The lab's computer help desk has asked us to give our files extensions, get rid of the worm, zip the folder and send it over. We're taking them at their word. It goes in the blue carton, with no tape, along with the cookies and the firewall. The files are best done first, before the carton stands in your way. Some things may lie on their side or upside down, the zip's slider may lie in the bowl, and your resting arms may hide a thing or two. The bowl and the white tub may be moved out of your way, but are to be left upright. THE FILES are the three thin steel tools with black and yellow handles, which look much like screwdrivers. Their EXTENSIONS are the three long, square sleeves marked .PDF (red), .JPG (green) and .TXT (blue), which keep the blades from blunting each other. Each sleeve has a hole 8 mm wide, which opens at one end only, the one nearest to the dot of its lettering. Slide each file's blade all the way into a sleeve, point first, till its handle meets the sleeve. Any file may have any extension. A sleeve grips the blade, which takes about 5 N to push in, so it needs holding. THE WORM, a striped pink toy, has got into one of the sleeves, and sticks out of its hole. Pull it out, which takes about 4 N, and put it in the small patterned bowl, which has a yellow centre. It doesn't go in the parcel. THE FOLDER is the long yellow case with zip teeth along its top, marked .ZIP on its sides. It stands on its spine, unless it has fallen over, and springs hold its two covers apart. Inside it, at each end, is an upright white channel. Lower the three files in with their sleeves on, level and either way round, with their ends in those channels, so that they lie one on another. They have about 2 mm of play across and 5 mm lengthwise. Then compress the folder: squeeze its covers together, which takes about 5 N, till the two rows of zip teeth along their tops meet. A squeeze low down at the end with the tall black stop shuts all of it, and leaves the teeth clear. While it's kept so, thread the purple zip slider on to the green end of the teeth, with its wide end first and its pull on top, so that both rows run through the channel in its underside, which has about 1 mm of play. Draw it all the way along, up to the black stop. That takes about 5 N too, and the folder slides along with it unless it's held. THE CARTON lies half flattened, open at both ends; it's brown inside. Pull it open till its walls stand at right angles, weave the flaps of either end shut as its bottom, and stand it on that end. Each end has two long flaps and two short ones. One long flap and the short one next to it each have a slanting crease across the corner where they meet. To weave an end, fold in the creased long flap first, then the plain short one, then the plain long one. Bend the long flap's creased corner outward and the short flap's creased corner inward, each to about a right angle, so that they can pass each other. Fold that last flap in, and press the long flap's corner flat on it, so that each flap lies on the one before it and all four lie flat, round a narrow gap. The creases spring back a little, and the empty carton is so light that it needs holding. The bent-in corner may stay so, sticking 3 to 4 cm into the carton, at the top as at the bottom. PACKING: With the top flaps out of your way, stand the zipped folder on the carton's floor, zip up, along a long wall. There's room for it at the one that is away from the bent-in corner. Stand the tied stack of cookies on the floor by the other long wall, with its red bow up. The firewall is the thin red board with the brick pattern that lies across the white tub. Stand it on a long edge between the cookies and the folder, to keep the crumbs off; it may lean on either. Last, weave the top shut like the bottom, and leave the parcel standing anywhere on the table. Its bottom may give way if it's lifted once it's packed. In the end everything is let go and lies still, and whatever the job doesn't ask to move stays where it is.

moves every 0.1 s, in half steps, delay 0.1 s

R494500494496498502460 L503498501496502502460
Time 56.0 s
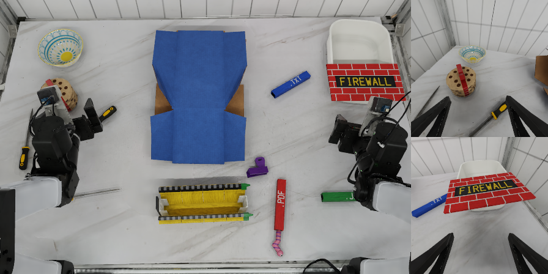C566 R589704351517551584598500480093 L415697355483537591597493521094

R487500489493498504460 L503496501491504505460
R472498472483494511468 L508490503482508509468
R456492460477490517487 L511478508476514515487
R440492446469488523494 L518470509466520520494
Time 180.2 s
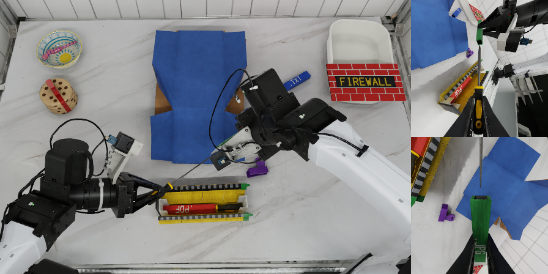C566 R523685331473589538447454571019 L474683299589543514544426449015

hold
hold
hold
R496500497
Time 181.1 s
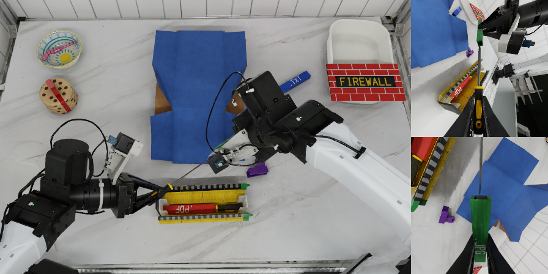C566 R521685330472589537446454570019 L474683299589544514544426450015

R497500499
R494500497
R490500494
R490498494
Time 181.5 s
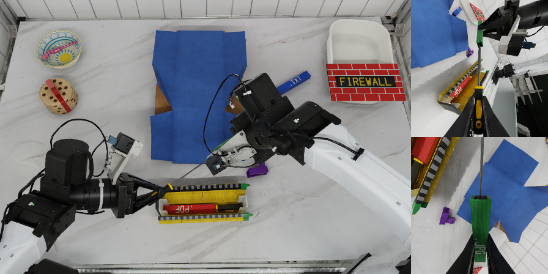C566 R520685329472589537446454570019 L474683299589544514544426450015

R489500492
R487498493 L499500503501498497490
R484498491498504501490 L506498508
R483498489497502504490 L513496516505498497490
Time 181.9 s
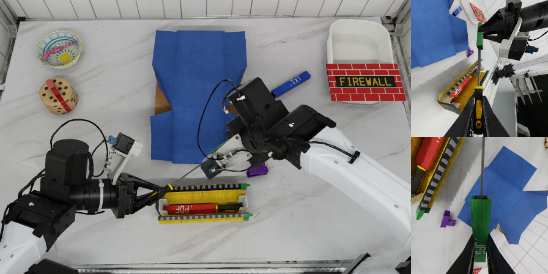C566 R518685327472589537446454570019 L474684299589543514544425450015

R473496483493498508490 L522492529510498497490
R465496476492494511490 L530488540512496496490
R462494475490494512490 L534486548512496496490
R456492473491492514490 L536480551513494495490
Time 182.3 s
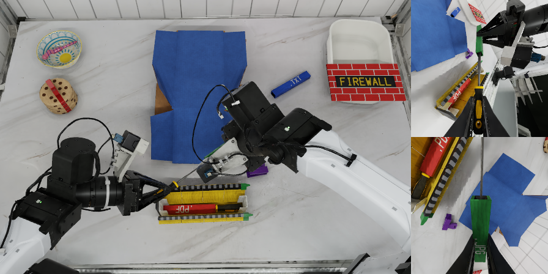C566 R516685325472589536445454570019 L477684300589543513543426449015

R457492475491494514490 L536478551512494496490
R459492479493494513490 L535476554512492496490
R460492480493496513490 L535476554512492498490
R457490479493494513490 L538476555512492498490
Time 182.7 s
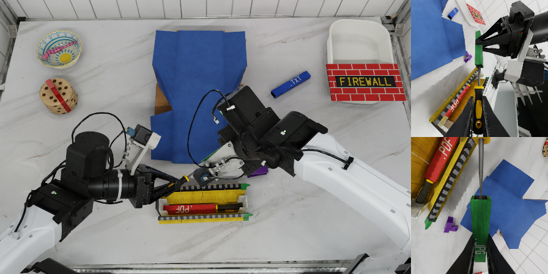C566 R514685323471589535445455570019 L483684304590542512542425449015

R455490479493494513490 L539474556514492497490
R456490480494494514490 L537474557513492495490
R450488479493492517490 L529468555515490494490
R444486475490488519490 L523464551520490494490
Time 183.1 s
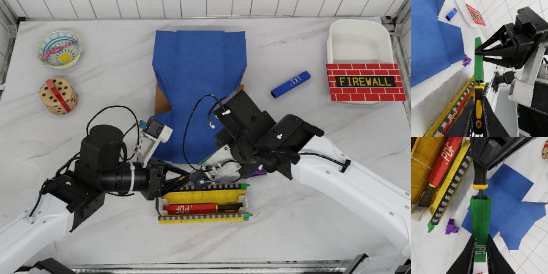C566 R512685321471589535445455570019 L488685308590542512542425449015

R447488476491488518490 L514464544520490494490
R449488477490488519490 L512464544520490494490
R460488485494492514490 L509470538516492496490
R469490494495496512490 L509476534512492496490
R477492499497498508490 L507480530510494497490
R481492503499500507490 L505482527508494498490
R485494506500502504490 L504484525508494498490
R491494509 L505488522506494499490
R491494509502504504490 L504488520506494499490
R496494514503504501490 L503490519504496500490
R501496515502506499490 L501492515503496501490
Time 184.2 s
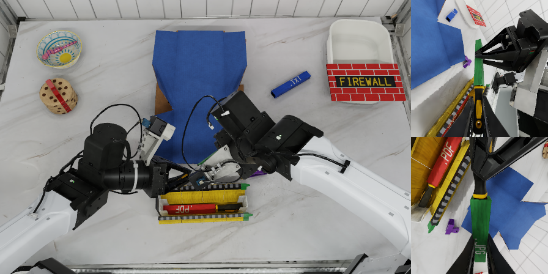C566 R512685321472589535445455570019 L489685308590542513542425449015

R503496519504506498490 L500494513
R502496517504506498490 L499494514
R502496517502506499490 L499494516
R501496515502506499490 L499494516
R501496515502506499490 L499494516
R501496515502506499490 L499494516
R501496515502506499490 L499494516
R501496515502506499490 L500496513
R500498513 L501496511
R500502509 L501500506
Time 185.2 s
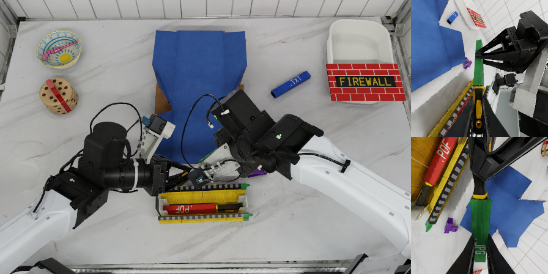C566 R512685322473589537446454570019 L489684309590542514543426449015

R498502505 L500500504
R500500504
R500500504
R500500504
R498500505
R500500504
R497500504
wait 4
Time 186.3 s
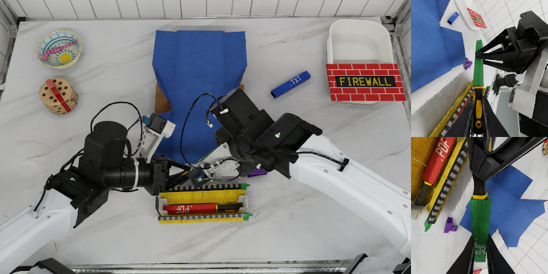C566 R513685323473589537446454570019 L489684310589542514543426449015

L500500500499500498527
L500500500499500498527
L500498500500500500522
hold
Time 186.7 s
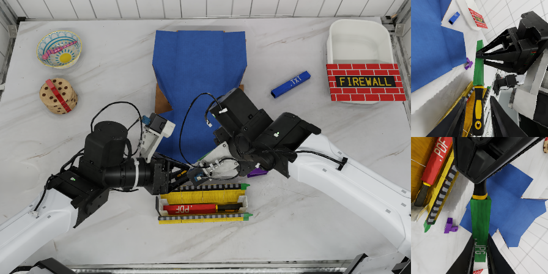C566 R512685323474589537447454572019 L489684310589543515544426450041

hold
L501498497
L494496494
L485494492
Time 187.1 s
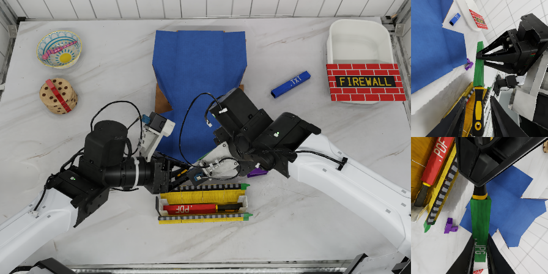C566 R512685323474589537447454572019 L489684311589543515545426450041

L465484489
L444472484
R500504487495506498490 L427474477489492501500
R499506473488516495490 L417484471476480506500
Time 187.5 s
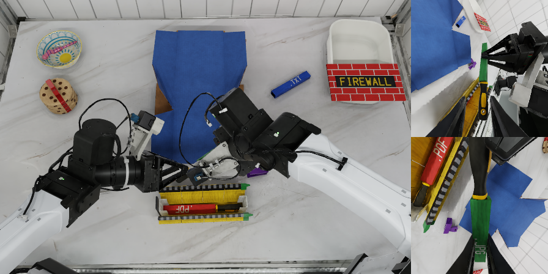C566 R512685323473589537447454571019 L483683311588544519548426453041

R498512454477528492490 L411508468455462513500
R499518437471536488490 L404530469438448519500
R504524426465542485490 L400544474425434521500
R511526422463548481490 L394552475422424523500
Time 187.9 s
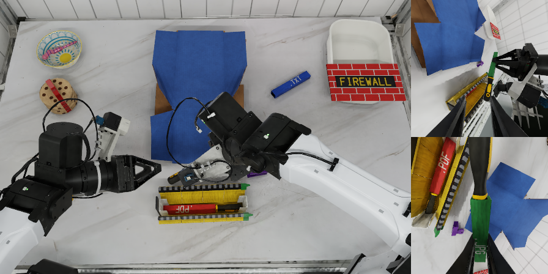C566 R510685318478592533455461580019 L469680309580553529560423478041

R515526422462550479490 L389554475421418521500
R516526419462550479490 L388554473424416522500
R518524418462550479490 L386552472425412521500
R517522416460550480490 L385552470425412521500
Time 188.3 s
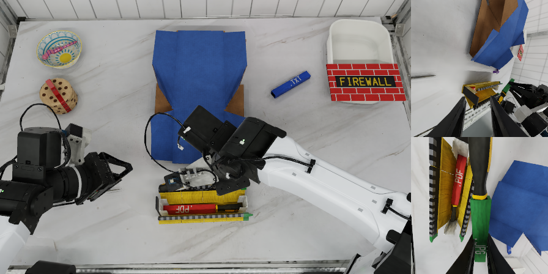C566 R508687308490597522471477593019 L454684307559572536566431531041

R515518422464544483490 L385552470428410522500
R514516429467540484490 L385552470430410521500
R516512444475528486490 L384550469433410524500
R515508460481518490490 L382548470434408526500
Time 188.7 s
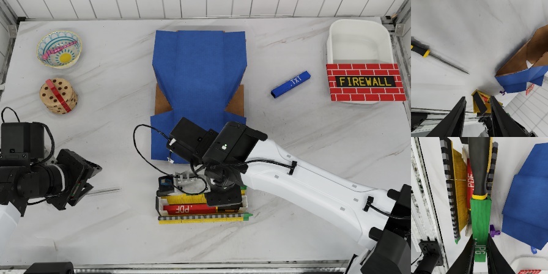C566 R507689300499600509489491599019 L438689306535589531547455576041

R515504469486510491490 L388542469439412526500
R514504475490504494490 L393538464443414525500
R511502478492502493490 L410532462452428525500
R511502478492502493490 L427526460459440521500
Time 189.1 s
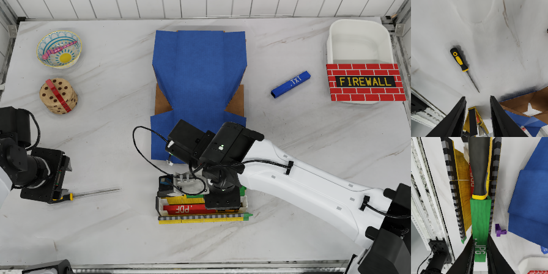C566 R507689298501600506494494600019 L423694307514598515511483598041

R511502478492502493490 L450518461468456517500
R511504478493500495490 L463512465474468511500
R510504481493500495490 L480508467480480506500
R509504479493500495490 L489506470486488503500
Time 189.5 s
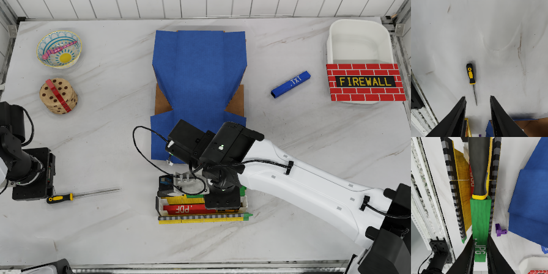C566 R507689298501600506495494600019 L416696306504600506491494599041

R509504479493500495490 L496506471488494502500
R510504481493500495490 L498506470487496500500
R510504481493500495490 L498506471488496499500
R510504481493500495490 L500506470488496499500
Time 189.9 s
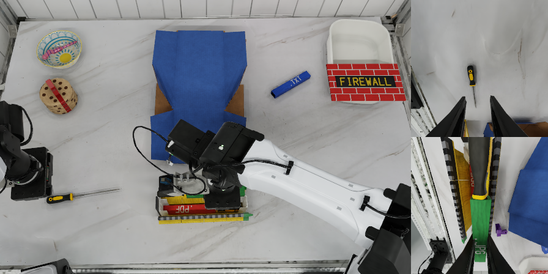C566 R507689298501600506495494600019 L415696306502600505488495599041

R510504481493500495490 L500506470488496499500
R510504481493500495490 L500506470488498499500
R510504481494500494490 L500506470488498499500
R509504484494500494490 L500506470488498499500
R508504489 L500506470488498499500
R507504492 L500506470488498499500
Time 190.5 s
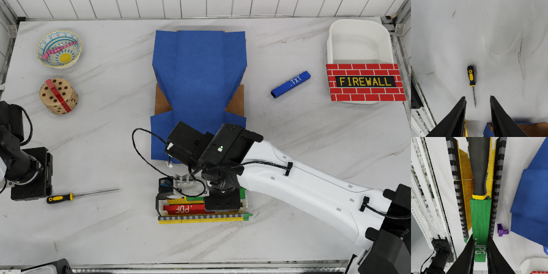C566 R508689296501600504495496600019 L415696306502600505488495599041

R506502494 L500506470488498499500
R504504495 L500506475488498499500
R504504495 L502506478491498500500
R503502496 L501504486
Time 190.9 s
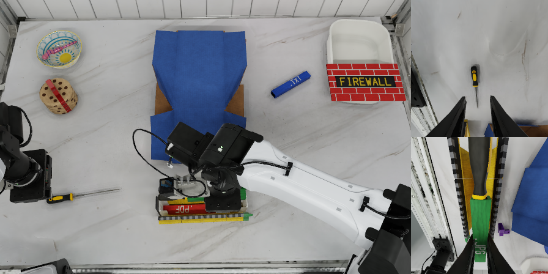C566 R508689296502600504495497600019 L415696304502600502487498599041

R503504496 L501504488
R503504496 L502504490
R503504496 L503504492
R503502496 L503504492
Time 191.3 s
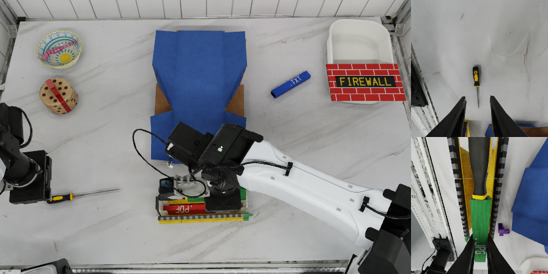C566 R508689296502600503495497600019 L415696304502600501487499599041

R503504496 L503504492
R503502496 L503504492
R503502496 L503504492
R503502496 L503504492
R503502496 L502504495
R501502497 L503502496
R501502497
hold
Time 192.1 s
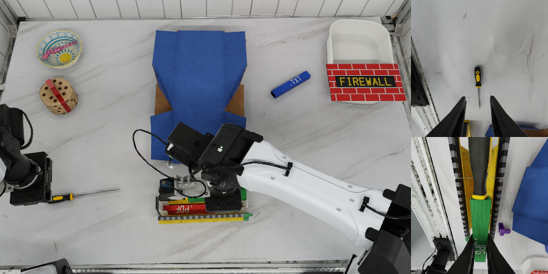C566 R508689295503600503495497600019 L415697303502600500486500599041

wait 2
R502510499
R501520497
R501530497501498497490
R501534497
R496530500
R496528505
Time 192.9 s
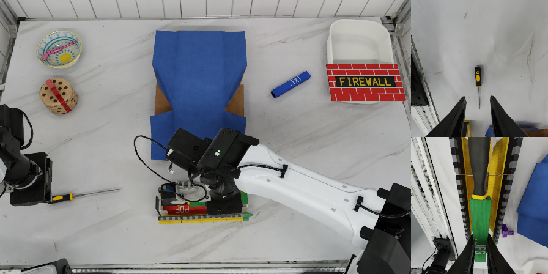C566 R509692294505600502494499600019 L415697303502600500486500599041

R497526506
R497524506
R497522506
R498522505
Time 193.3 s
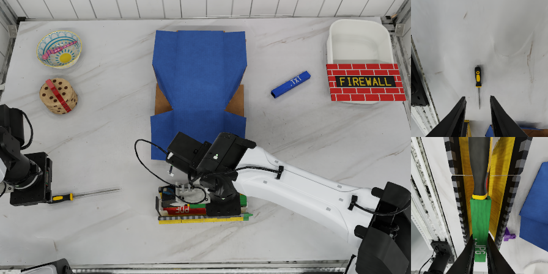C566 R509695294505600502494499600019 L415697303502600500486500599041

R498518505
R500514504
R498508505
R500508504
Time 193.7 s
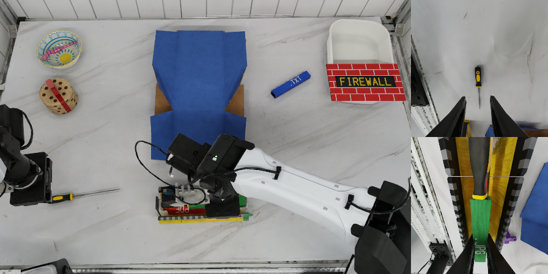C566 R509697294504600502494498600019 L415697303502600500486500599041

R502506504
R502506504
R502506504
R502506504
R502506504
R502506504
R502506504
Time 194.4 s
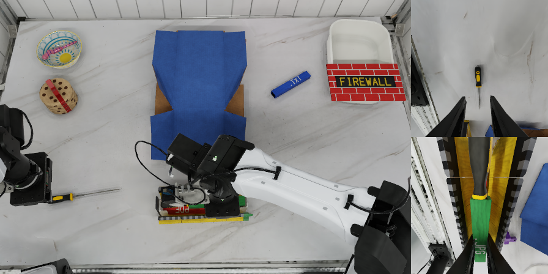C566 R508697294504600502494498600019 L415697303502600500486500599041

R502504504
hold
hold
hold
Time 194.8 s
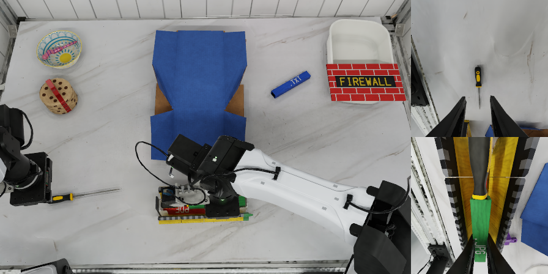C566 R508698294504600502494498600019 L415697303502600500486500599041

hold
R500498504
R499494507501500497490
R499494507
R498492505
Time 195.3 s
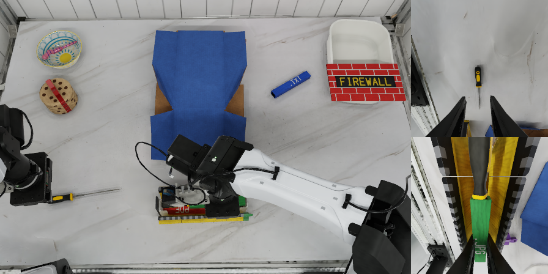C566 R509698295505600503494498600019 L415697303502600500486500599041

R497488506
R497488506
R497488506
R496488505
R496488505
R496488505
R496488505
R496488505
R496488505
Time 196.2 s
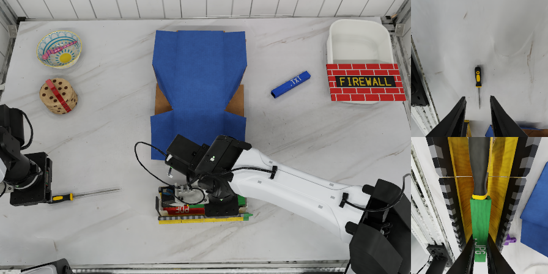C566 R509699295505600503494498600019 L415697303502600500486500599041

R499492503
R503496501
hold
hold
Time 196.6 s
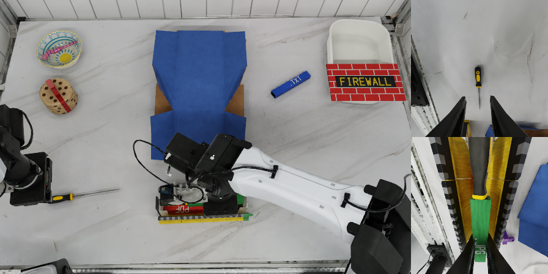C566 R508697295504600503494497600019 L415697303502600500486500599041

R503502501
R503506501
R503508501
R502512499
R504516498
R505522497
R506528499
R504530500
R503534501
R502536499
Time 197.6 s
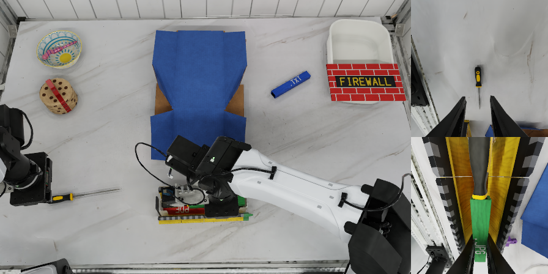C566 R509700295505600503494497600019 L415697303502600500486500599041

R500532500
R500528500
R499528503
R501528502
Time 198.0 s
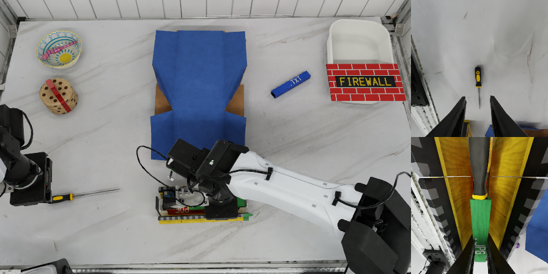C566 R509703295505600503494497600019 L415697303502600500486500599041

R503530501
R503528501
R502522499
R502516499
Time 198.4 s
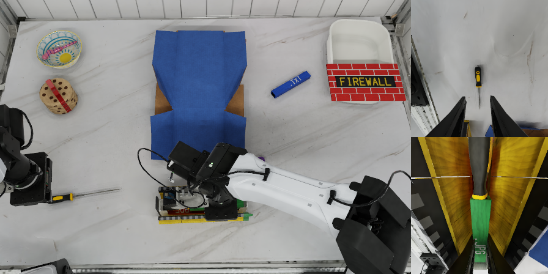C566 R509706295505600503494497600019 L415697303502600500486500599041

R502514499
R504512500
R506512499
R505512497
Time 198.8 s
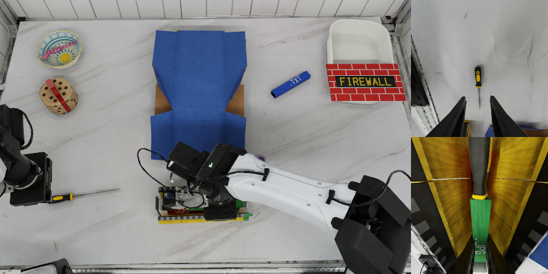C566 R508707295505600503494497600019 L415697303502600500486500599041

R505512497
R505512497
R506512499
R506512499
R504510500
R502508499
R502508499
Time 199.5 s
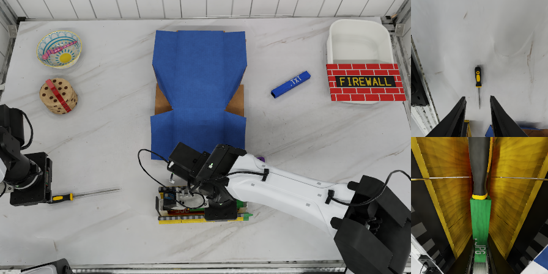C566 R508707295505600503494497600019 L415697303502600500486500599041

R502508499
R504508498
R504506498
R504506498
R504506500
R504506500
R504506498
R504506498
R504506498498500501514
R504506498498500501506
R504506498
R503506496
R503506496
